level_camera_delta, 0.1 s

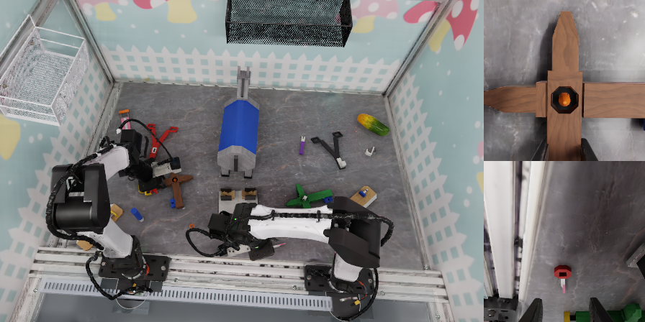R 76 886 219, 28 96 7, -23 -1 97, 38. L -258 923 436, 36 93 10, 26 0 -97, 23. Camera 944, 1 87 49, 100 -1 0

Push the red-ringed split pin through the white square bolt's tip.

R502501500500500499501 L500500500500500500477
